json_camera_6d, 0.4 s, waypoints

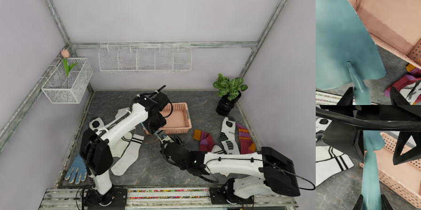R 26 180 764, -44 -32 84, 79 -58 20, 25. L -5 124 789, 15 51 85, 81 -55 19, 51. Camera 870, 0 -64 -77
{"right": {"position": [0.026, 0.180, 0.764], "rotation": [-0.424, -0.748, -0.510, 0.789, -0.582, 0.197], "gripper": 0.025}, "left": {"position": [-0.005, 0.124, 0.789], "rotation": [-0.565, -0.659, 0.496, 0.811, -0.554, 0.188], "gripper": 0.051}}

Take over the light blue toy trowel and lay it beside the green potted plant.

{"right": {"position": [0.027, 0.176, 0.763], "rotation": [-0.410, -0.750, -0.518, 0.798, -0.571, 0.195], "gripper": 0.000}, "left": {"position": [-0.028, 0.109, 0.756], "rotation": [-0.536, -0.686, 0.491, 0.836, -0.514, 0.193], "gripper": 0.052}}
